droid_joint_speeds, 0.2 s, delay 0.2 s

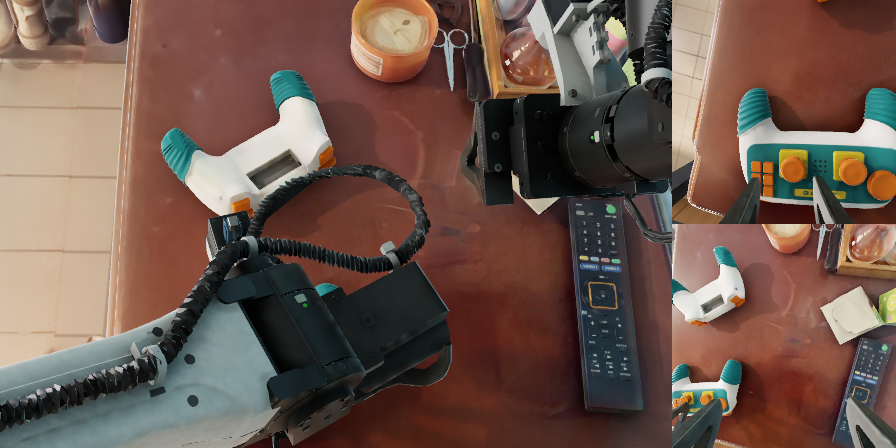R joints 2 76 73 -62 -11 -3, 302 -191 202, 40 20 -89, 15 -98 -15, 89. L joints -62 92 61 -58 -22 -76, 184 18 78, 34 16 -93, 27 -96 -7, 37. Camera 3 0 703, 44 -8 -89, -4 -100 7

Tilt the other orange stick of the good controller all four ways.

[0.00, 0.00, 0.00, 0.00, 0.00, 0.00, 0.05, 0.18, 0.36, 0.42, -0.17, 0.39, 0.14, 0.59]
